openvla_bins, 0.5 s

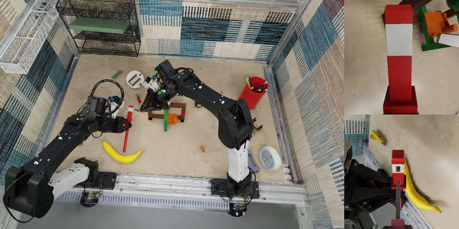R -117 -23 878, -76 49 43, 58 20 79, 11. L -192 46 911, 59 9 80, 81 0 -59, 14. Camera 946, 2 -49 -87

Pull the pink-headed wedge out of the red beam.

145 131 122 135 148 129 0 128 128 128 128 128 128 0
